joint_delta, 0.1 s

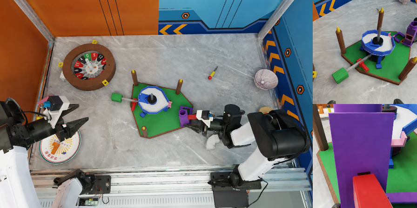R joints 6 108 15 61 -67 -28, 251 -124 53, 24 95 -22, 97 -25 -1, 36. L joints 28 60 61 -74 62 69, 225 259 271, 54 -71 -45, -79 -61 2, 54. Camera 33 21 837, 36 -1 -93, -3 -100 0

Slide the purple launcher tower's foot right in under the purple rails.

R502556493618498521495
